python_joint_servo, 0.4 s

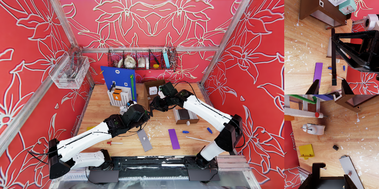R joints 39 91 84 -47 -17 55, 293 -11 227, 26 57 -78, -10 -79 -61, 45. L joints -58 63 58 -32 -14 -79, 210 35 261, 61 -54 -58, 16 -63 76, 31. Camera -153 63 862, 66 0 -75, -1 -100 -1
right.servo_j([0.683, 1.589, 1.466, -0.822, -0.297, 0.955])
right.gripper.move(0.045)
left.servo_j([-1.020, 1.096, 1.020, -0.560, -0.236, -1.371])
left.gripper.move(0.031)

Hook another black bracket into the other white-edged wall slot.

right.gripper.move(0.000)
left.servo_j([-1.029, 1.094, 1.010, -0.533, -0.260, -1.384])
left.gripper.move(0.032)
